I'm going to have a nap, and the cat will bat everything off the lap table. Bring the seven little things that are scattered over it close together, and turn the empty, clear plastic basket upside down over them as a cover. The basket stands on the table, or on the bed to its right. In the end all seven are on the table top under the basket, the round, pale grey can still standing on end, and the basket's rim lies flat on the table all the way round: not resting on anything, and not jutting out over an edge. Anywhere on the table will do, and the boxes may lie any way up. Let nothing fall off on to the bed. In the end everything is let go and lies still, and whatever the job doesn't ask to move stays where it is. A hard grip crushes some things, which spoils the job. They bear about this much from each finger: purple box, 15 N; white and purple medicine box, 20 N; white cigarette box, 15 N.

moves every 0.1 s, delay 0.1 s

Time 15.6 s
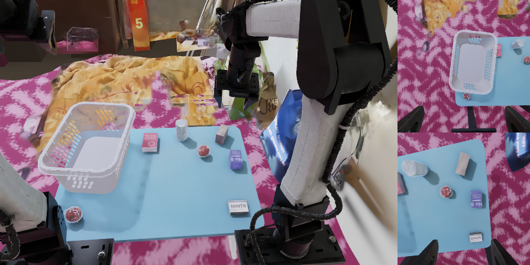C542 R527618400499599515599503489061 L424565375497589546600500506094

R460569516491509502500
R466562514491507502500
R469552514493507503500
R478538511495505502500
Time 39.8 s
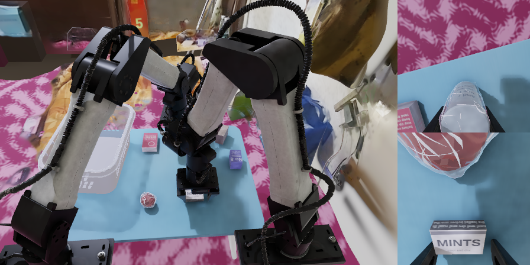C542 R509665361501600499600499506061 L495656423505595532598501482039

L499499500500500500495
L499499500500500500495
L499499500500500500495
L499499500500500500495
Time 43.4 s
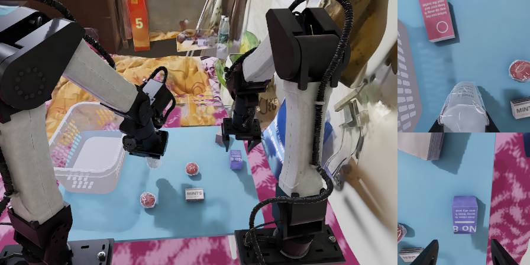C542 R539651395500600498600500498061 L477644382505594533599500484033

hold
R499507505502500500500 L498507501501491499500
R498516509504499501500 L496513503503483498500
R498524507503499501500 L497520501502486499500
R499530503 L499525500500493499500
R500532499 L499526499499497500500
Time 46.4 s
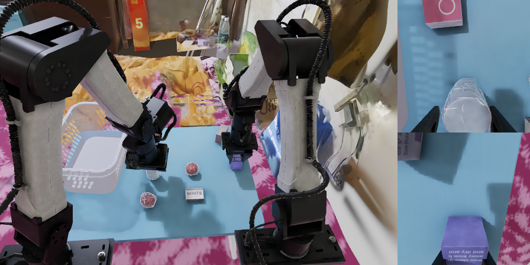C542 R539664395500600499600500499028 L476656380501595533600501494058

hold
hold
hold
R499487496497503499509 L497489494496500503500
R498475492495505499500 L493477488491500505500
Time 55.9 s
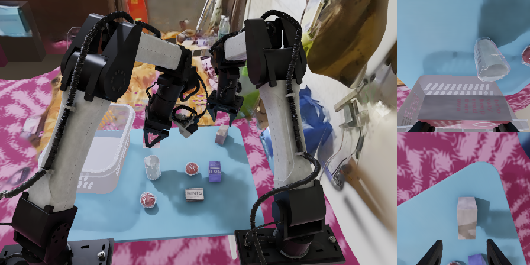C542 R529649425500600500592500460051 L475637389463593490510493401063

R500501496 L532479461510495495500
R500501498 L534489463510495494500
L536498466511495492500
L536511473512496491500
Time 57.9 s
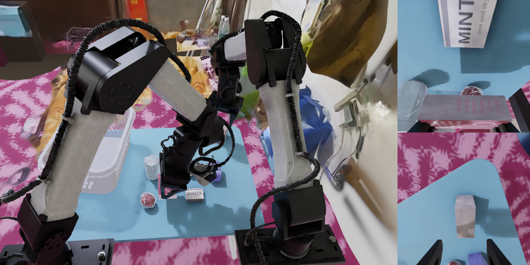C542 R530649424500600498592499460051 L487654363465594494512498401063

L504499504
L502498503
L501498502
L501498502
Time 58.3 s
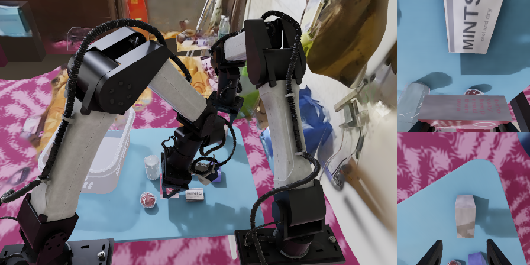C542 R530649424500600498592499460051 L488654363466594495512499401063

L501498502
L501498502
L501498502
L501498502
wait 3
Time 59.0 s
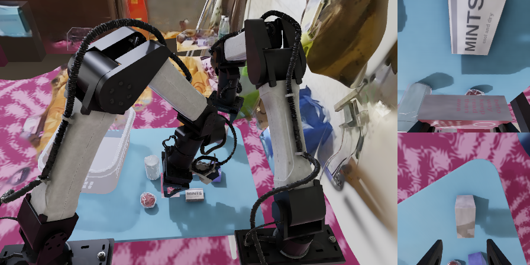C542 R530650424500600499592499460051 L489654364467594496512500401063

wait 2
R499508502502498501500 L500508500501503500500
R498517504504496501500 L501517501502506499500
R498525503503496501500 L500523500501505499500
R499530499502497500500 L497528496500503501500
R500529498 L493527494498502502500
R500525498501499500500 L493523494498502502500
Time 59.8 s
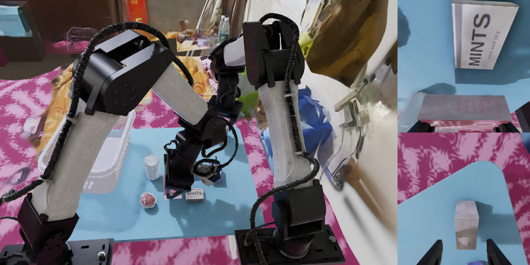C542 R530656424500600499592499462051 L490659364468595498510501401063

R500520500 L493518494499502502500
R500517501 L493516494498502502500
R500515498500499500495 L491514493498502503500
R501515496499499500495 L490513492497502503500
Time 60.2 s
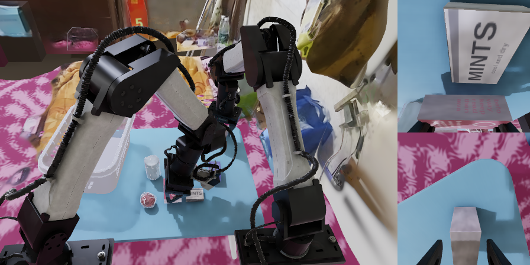C542 R530660424500600499592500462050 L489662364468595498510501401063

R501512497499499500495 L491511492498502503520
R501508498500499500495 L491510492498502503520
R500505499501499500495 L491509493498502503511
R500504500501499500495 L491509493498502503500
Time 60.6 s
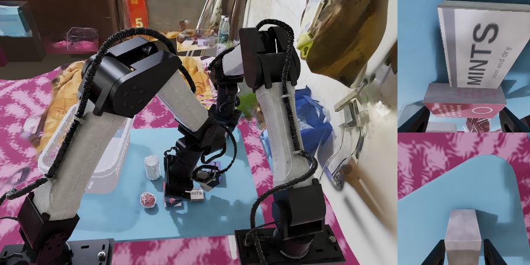C542 R530662423501600497592498462043 L489663364468595498510501401082

R500505500501499500495 L491509493498502502500
R500504500501499500495 L492508493498502502500
R500504499501500500495 L493507494498502502500
R500504499501500500495 L497504497
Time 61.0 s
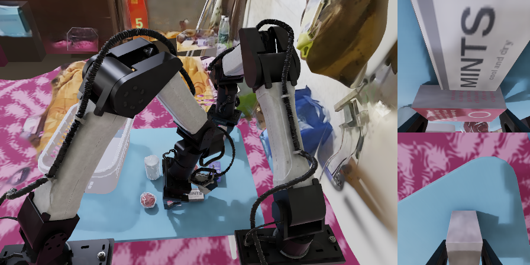C542 R530662423500600498592499462036 L487664363466594497510500400082

R500502499500500500495 L499502499
R500500501501500500495
R500499501501500500495
R500499501500500500495
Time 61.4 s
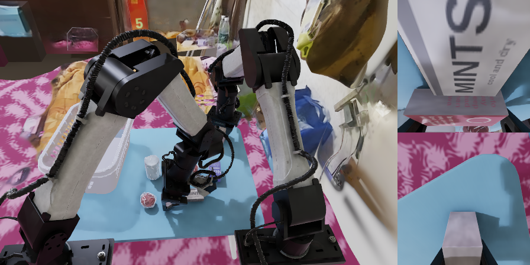C542 R530663423500600499592499462030 L487665363466594497509500400082

R500499500500500500495
R500499500500500500495
R500499500500500500495
R500499500500500500495
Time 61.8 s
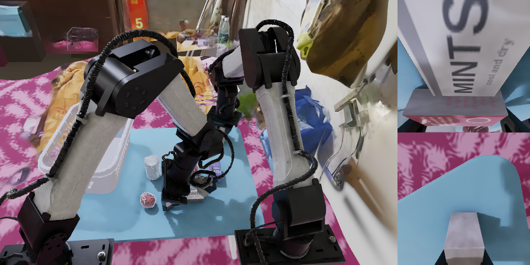C542 R530663423500600499592499462023 L487665362466594497508500400082

R500499500500500500495
hold
hold
hold
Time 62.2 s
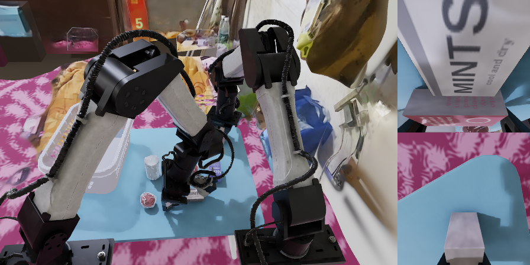C542 R530663423500600499592499462021 L487665362466594497508500400082

hold
R500492499499499500500 L497482497497500503500
R500485499497498500500 L494466494494500506500
R499475496499496500500 L494441493494498506500
R497465493501493500500 L498420496497497503500
R495460478503491501500 L501407503502488498495
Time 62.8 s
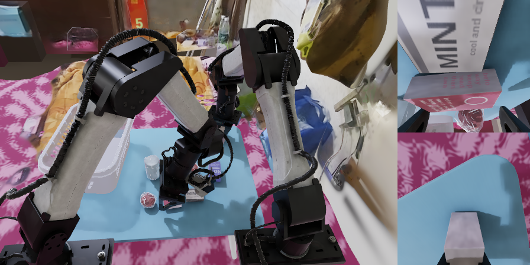C542 R530662422501600497593498464021 L485656361461592492509495400082

R492454466504490501500 L501405506506479495495
R489457457505489501500 L489425517508464492495
R487463458506489502500 L475443526509452490495
R488473456506490502500 L463460535509444488495
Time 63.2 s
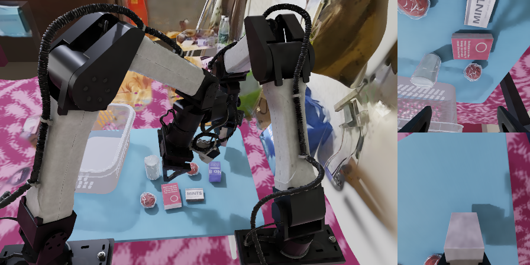C542 R529651404501600496597498475021 L482633369470595492539505408073

R489477455506490502500 L462467541511443486495
R489480455506491502500 L465471543513444485495
R488482456506491503500 L467472545515444484495
R488486457507491503500 L469476548516445484495
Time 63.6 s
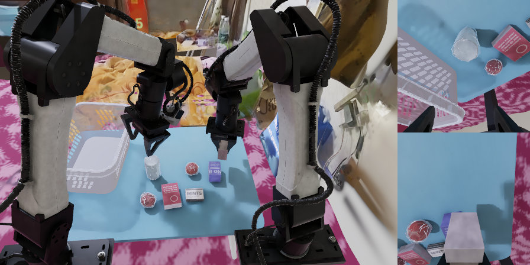C542 R527648387502600495599497484021 L468629379481597487578507438067

R488490458506491503500 L471479551518445484495
R488495463506492503500 L477485542517454487495
R488498469507493504500 L483490532515462490500
R490504478506494504500 L494489523512476492500
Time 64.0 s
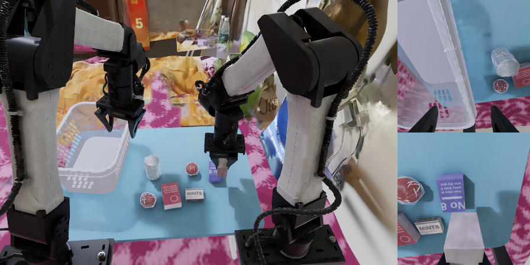C542 R525648371502600496600498496021 L455629389492599491598506483061

R491507484506495504500 L502489516509486493500
R493508492504497503500 L505488512507492493500
R495508495503498502500 L506488510507494494500
R495503501503500502500 L506488510507495494500
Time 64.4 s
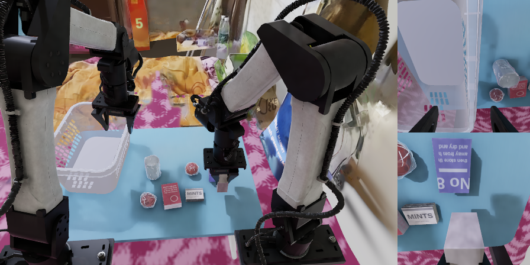C542 R525651364502600496600498502021 L455629390494600493599505491061

R495501502503500502500 L505488510507496495500
R496499502 L504488508506497495500
R496499501 L502491506504498497500
R497499501 L500495504502499498500
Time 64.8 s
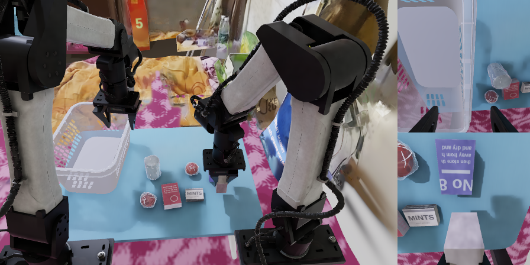C542 R524652365501600498600499502021 L456626392498600498600501494061

R497499501 L500499502
R498499501
R498499500
hold
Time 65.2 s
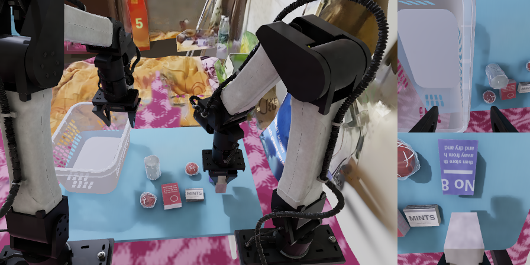C542 R524652365501600498600499503021 L456626392499600499600501495061

R499498501
R499498502
R499498502
R499498501
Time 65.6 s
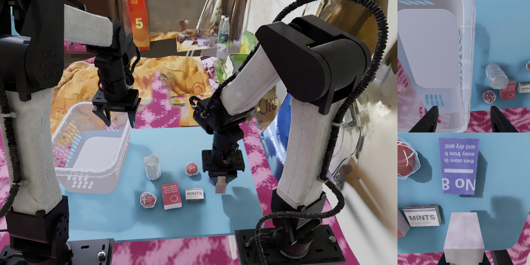C542 R524652365501600498600499502021 L456626392499600499600501495061

R499498501
R499498501
hold
hold
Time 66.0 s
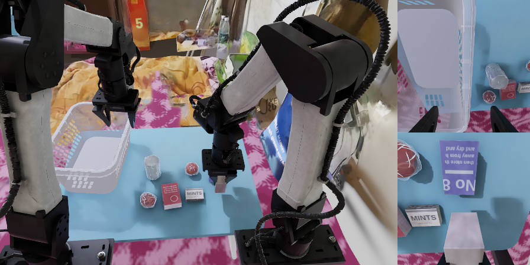C542 R524652365500600499600500502021 L456626392499600499600501495061

hold
hold
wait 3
R499508503502502501500
R497516505503503502500
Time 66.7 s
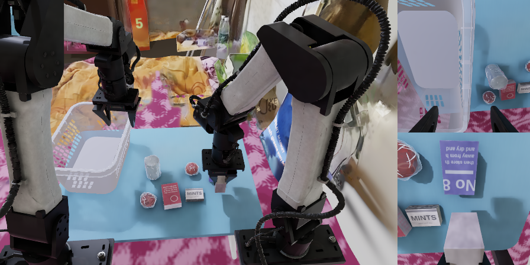C542 R523652365500600499600500502021 L456626393499600499600500495061

R498522503502502502500
R500525500
R502525497
R503523496498500499500
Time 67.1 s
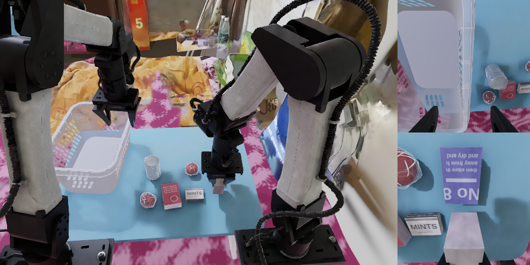C542 R523657366499600502600501500021 L456626393499600499600500495061

R503519497
R503517497
R505515495497500498500
R506515493496500497500
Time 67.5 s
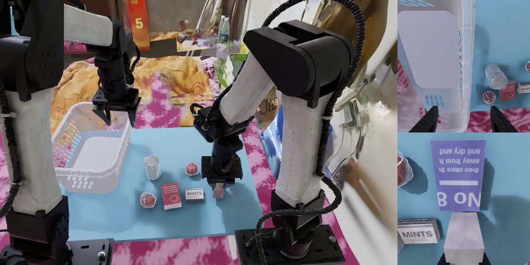C542 R523659366498600502600502500021 L456626393499600499600500495061

R506513492496500497518
R505511493496500497518
R505509494497500498511
R505509494497500498500
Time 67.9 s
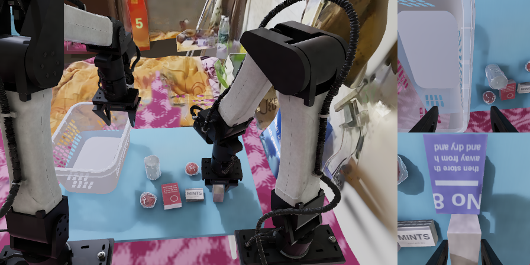C542 R523660366499600502600501500038 L456626393499600499600500495061

R504509494497500498500
R504509494497500498500
R504495494495497498500
R501479495495493498500
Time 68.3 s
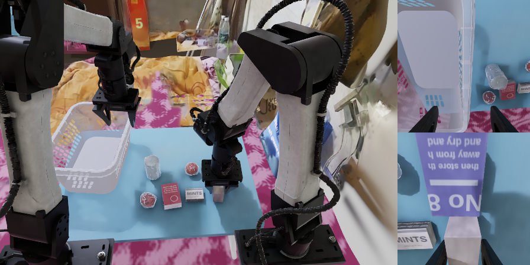C542 R524662364500600499600500501038 L456626393499600499600500495061

R496459514507479506500
R490442535521465514500
R491439554532456521495
R498448560537452522495
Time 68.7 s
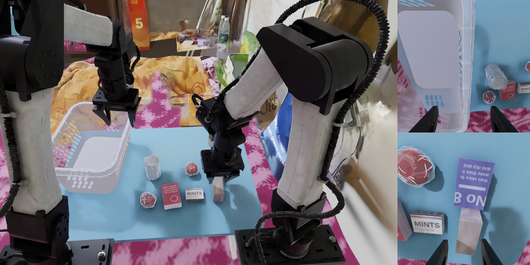C542 R522648372488598514597509523037 L456626393499600499600500495061

R504465563538449520495
R501470566541446520495
R500474569544444520495
R499481567544444520495
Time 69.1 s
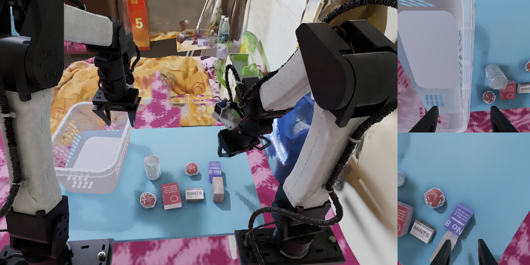C542 R529643388460587530578515561030 L456626393499600499600500495061

R498485567544446522495
R499487565544448524495
R499492559543452524495
R499497552541455524495
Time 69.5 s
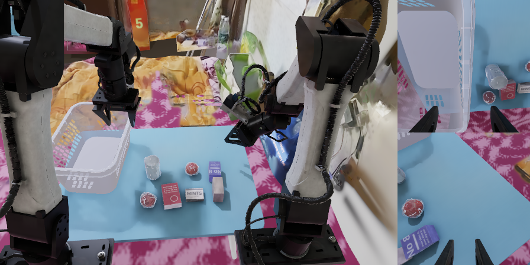C542 R533647410431566530542502591023 L456626393499600499600500495061

R498503543534463519495
R498507537528470514495
R497500517518480511495
R497494503510488508495
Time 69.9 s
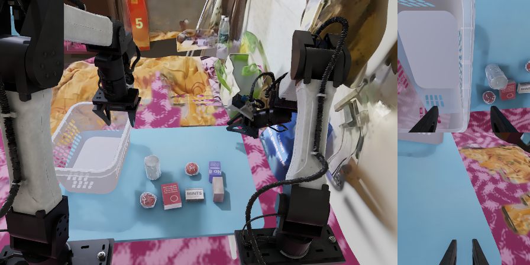C542 R534653426416550523513477596017 L456626393499600499600500495061

R498490492504494507495
R499490494501497507495
R500491496501498506495
R500491496500498506495
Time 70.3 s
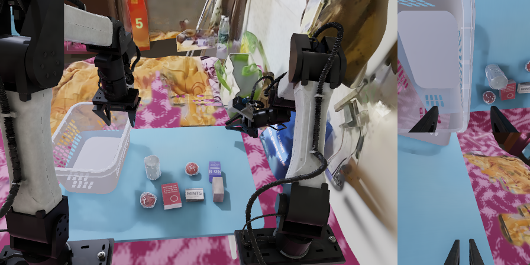C542 R533652425414547520509474596009 L456626393499600499600501495061

R501493498500499505495
R500495500500500503495
R500498501
hold
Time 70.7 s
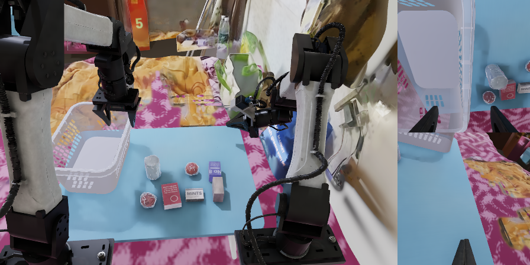C542 R533650424412543520509474596000 L456626393499600499600501495061

hold
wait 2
L501510506502499500500
L502520512505499499500
L501529511505499499500
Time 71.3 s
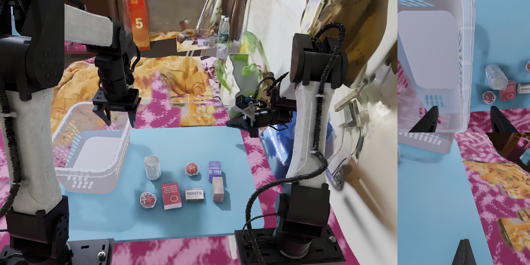C542 R533650424412543520509474596000 L456627394500600500600500495061

L501535505
L500533499500499500500
L500529499
L500523499
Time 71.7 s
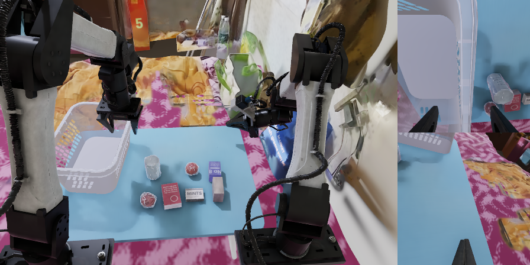C542 R533650424412543520509474596000 L457636395500600500600500495061

L499521497500499500500
L499518495
L499517495
L499515493498499501479
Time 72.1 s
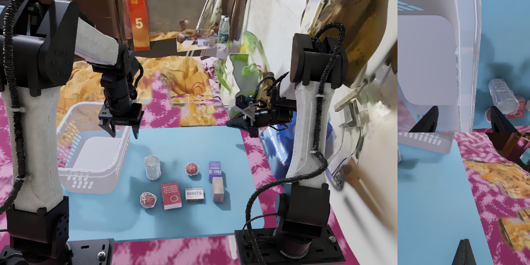C542 R533650424412543520509474596000 L457640395500600501600500495061

L498513492498499501479
L498511492498499500460
L498509493499499500460
L499508494499499500474
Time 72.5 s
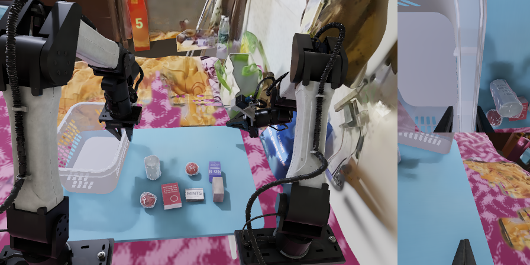C542 R533650424412543520509474596000 L457641395500600500600500495017

L499507494499500501483
L499507493499500501483
L499507493499499500483
L496495489496503501490
L495483483494508502490
L502474488496522503490
L508466492498534504490
